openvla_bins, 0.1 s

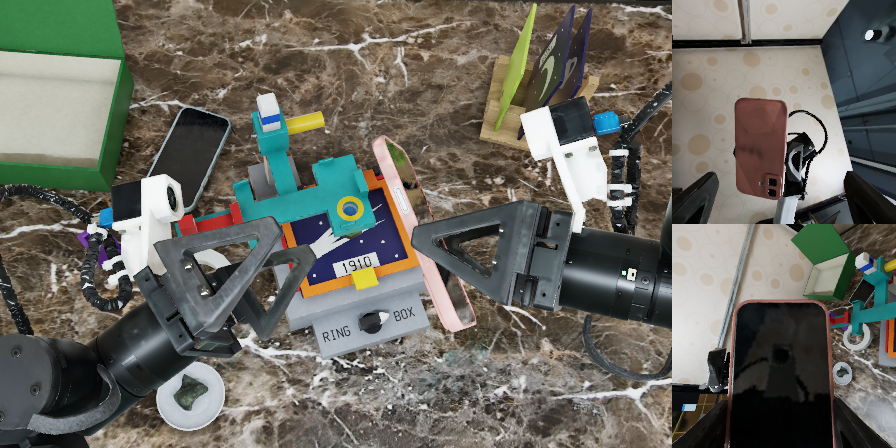R 79 12 522, -91 -18 36, 35 9 93, 74. L -39 18 513, 81 -59 -3, -19 -21 -96, 93. Camera 850, 4 -40 -92

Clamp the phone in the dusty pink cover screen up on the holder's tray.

124 124 141 140 131 110 90 115 129 134 121 115 130 255
